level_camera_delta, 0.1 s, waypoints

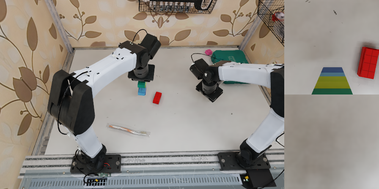R 336 686 493, 33 90 27, 63 0 -77, 58. L 3 566 500, 6 90 42, 99 0 -14, 31. Camera 748, 0 81 58, 100 0 0

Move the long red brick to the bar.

R500500500500499500501 L543503509500503501469
